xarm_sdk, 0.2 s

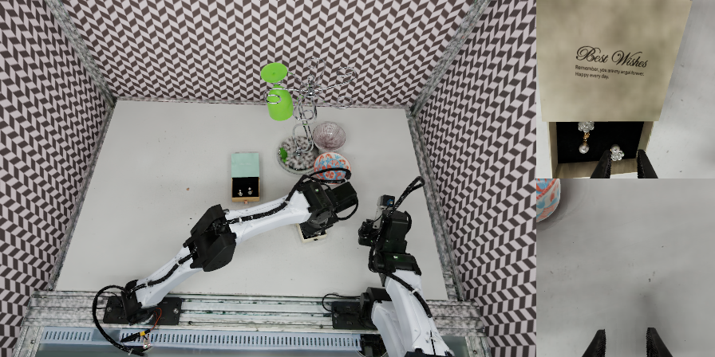R 242 -334 65, 68 -11 -72, -17 -99 0, 30. L 241 -171 55, 16 -16 -97, 41 -89 21, 21. Camera -108 -13 962, 48 -1 -88, 2 -100 2
right.set_servo_cartesian([241.9, -333.8, 65.3, -179.8, -43.9, -9.7])
right.set_gripper_position(270)
left.set_servo_cartesian([241.2, -171.4, 54.5, 167.6, -4.3, 25.8])
left.set_gripper_position(186)

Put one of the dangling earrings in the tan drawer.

right.set_servo_cartesian([241.9, -333.8, 65.2, -179.8, -43.9, -9.7])
right.set_gripper_position(272)
left.set_servo_cartesian([238.6, -176.1, 32.2, 168.7, -2.6, 25.3])
left.set_gripper_position(189)
